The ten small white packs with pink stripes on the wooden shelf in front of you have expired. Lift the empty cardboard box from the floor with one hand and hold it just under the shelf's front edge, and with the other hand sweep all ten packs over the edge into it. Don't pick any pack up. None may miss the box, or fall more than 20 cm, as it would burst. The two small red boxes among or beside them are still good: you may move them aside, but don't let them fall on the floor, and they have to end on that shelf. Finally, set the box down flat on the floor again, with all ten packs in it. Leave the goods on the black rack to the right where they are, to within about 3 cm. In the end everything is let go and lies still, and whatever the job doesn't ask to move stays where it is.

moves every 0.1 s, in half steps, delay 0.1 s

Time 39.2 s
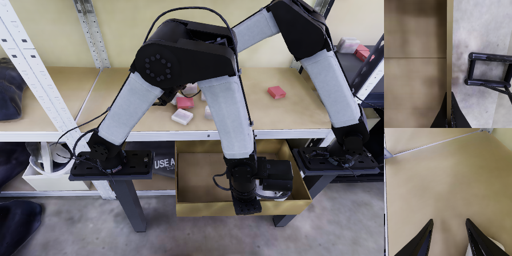C546 R466615400434572522532501595059 L539648314523597500503499400005

R561428494510448535500
R545434491509456530500
R545434488510454532500
R551434482510448535500
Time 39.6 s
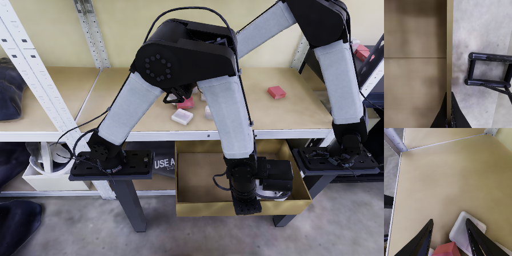C546 R477614402427568510518505598059 L539648314523597500503499400005

R544438476509454530500
R555438484510452532500
R561440482510450532500
R550442477511454529500
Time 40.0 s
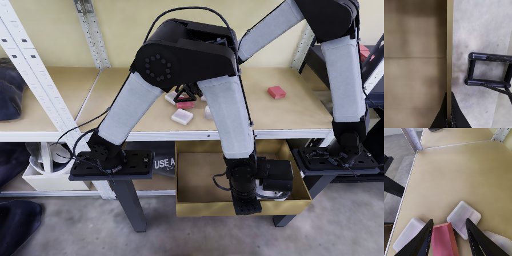C546 R486613401422563497501506600059 L539648314523597500503499400005

R538450478510462525500
R528462471507468520500
R523478467504474512500
R523492467502478506500
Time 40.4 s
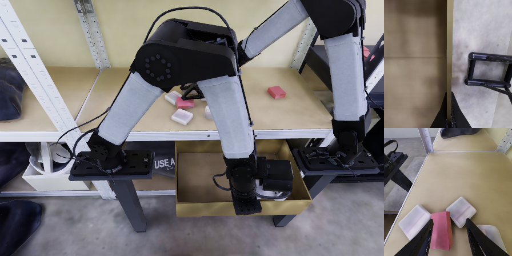C546 R490611402419557489488503599059 L539648314523597500503499400005

R521506473503484500500
R517516476502486499500
R517518479499488498500
R514524478498490497500
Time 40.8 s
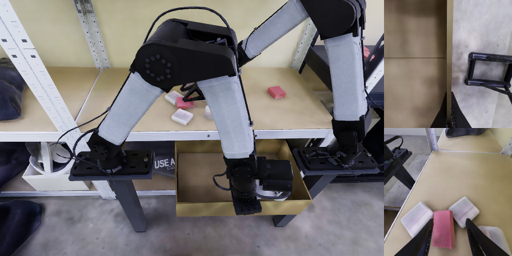C546 R491612401419557487484500599059 L539648314523597500503499400005

R512530479496492498500
R511530480496492498500
R510520483497494500500
R509516484500494500500
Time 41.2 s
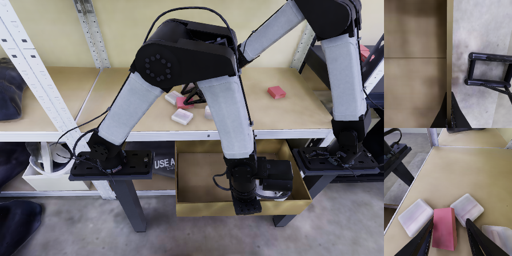C546 R492616400421559485483501599059 L539648314523597500503499400005

R505514487501494502500
R505520487501494502500
R504520488501494502500
R504516488501494502500
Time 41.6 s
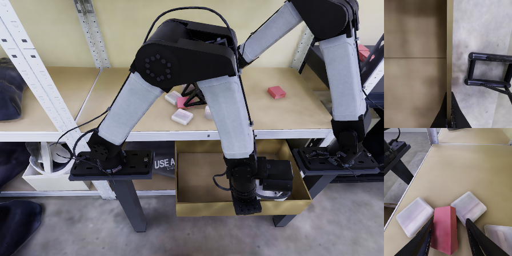C546 R492618400421560485483502599060 L539648314523597500503499400005

R505512487501494502500
R504508488501494502500
R504508485501494502500
R505508487501494502500
R504508488501494502500
R504508488501494502500
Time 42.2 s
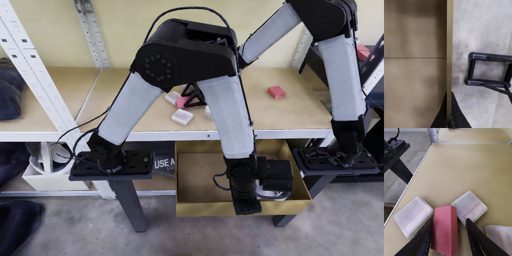C546 R492618400421560485483502598060 L539648314523597500503499400005

R504506488
R504506488
R504506488
R504504488
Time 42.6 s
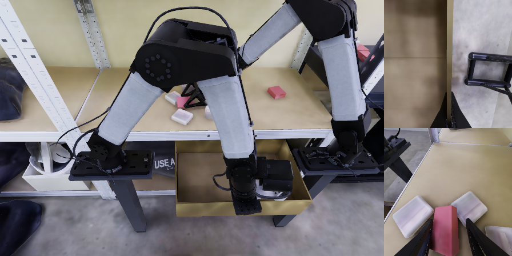C546 R492619400421559485481499598060 L539648314523597500503499400005

R504504488
R504504488
R504504488
R505504489
R505504489
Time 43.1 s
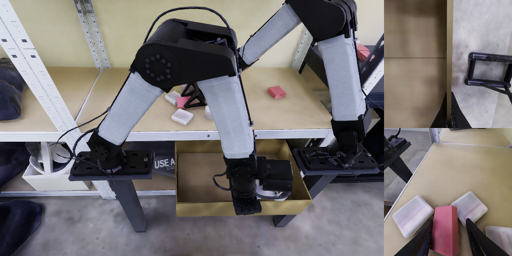C546 R492619400421559485481499598060 L539648314523597500503499400005

R503504491
R504504492
R503504493
R504504495
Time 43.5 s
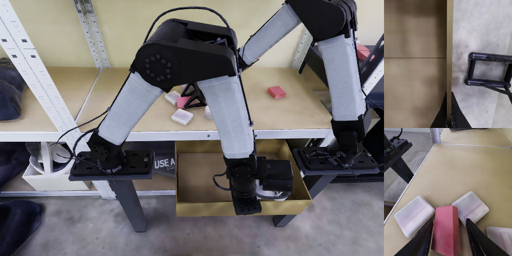C546 R492618400420558484480499598060 L539648314523597500503499400005

R502504496
R502504496
R502502496
R502502496
R502502496
R502502496
R502502496
R502502496
R503502498
R503502498
R502504496507502495500
R502504496513502494500
R502504496526504489496
R503504500539506485500
R502504503545508484494
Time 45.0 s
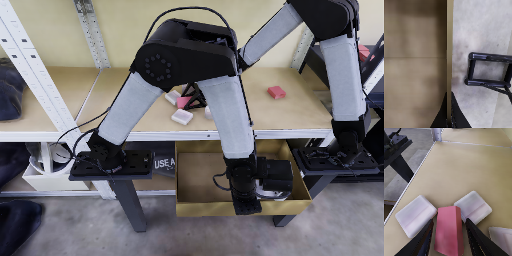C546 R492619398421560486480497598059 L539648314523597500503499400005

R502502513547508484500
R498492528542508490500
R500500500500500500500
R500500500500500500500
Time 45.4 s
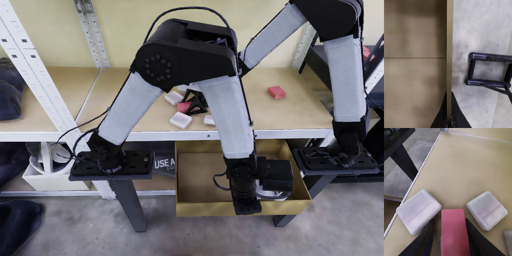C546 R492621392426566488477492597053 L539648314523597500503499400005

R502500506
R499500516
R498498521504504502500
R498498521504504502500
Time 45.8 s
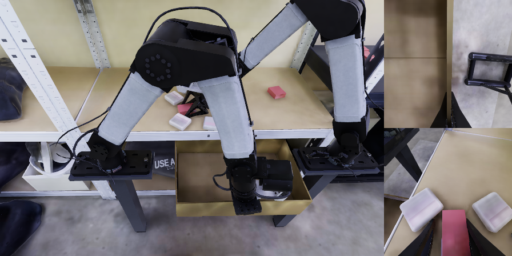C546 R493621389427566485475494597053 L539648314523597500503499400005

R496498522507504503500
R496498522507504503500
R498494528507504503500 L496500501
R497490534507504503500 L493500500
R496490529504504502500 L486500500
R496490529507504503500 L478500500
R496490529507504503470 L474500501
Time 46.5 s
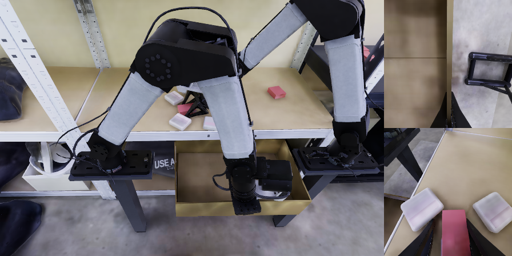C546 R493621389427566484475496597053 L538649315522598500503499400005

R496490529507504503470 L477494499
R496488532509504503483 L484486494499498491496
R494488533509504503486 L490480492498498490496
R495488531509504503486 L496476491498498487496
